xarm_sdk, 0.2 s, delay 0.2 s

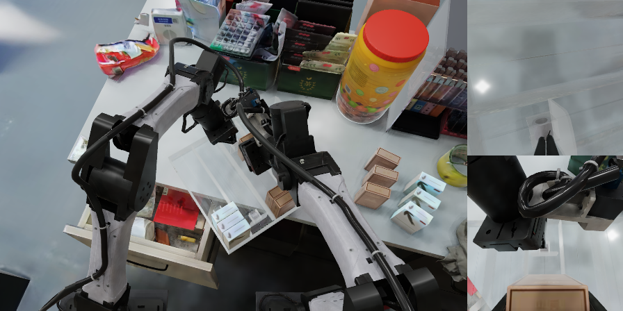R 345 -79 147, 58 36 -73, 54 -84 1, 55. L 402 -29 44, -8 -45 -89, -87 -40 28, 0. Camera -21 -42 860, 42 1 -91, 2 -100 0
right.set_servo_cartesian([345.1, -78.6, 146.8, 179.1, -43.5, 33.2])
right.set_gripper_position(505)
left.set_servo_cartesian([402.3, -29.1, 44.5, 162.4, -21.2, -58.8])
left.set_gripper_position(0)

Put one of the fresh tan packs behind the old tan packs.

right.set_servo_cartesian([346.9, -77.2, 136.7, 178.6, -43.1, 33.5])
right.set_gripper_position(385)
left.set_servo_cartesian([398.7, -14.0, 19.0, 163.2, -16.6, -59.1])
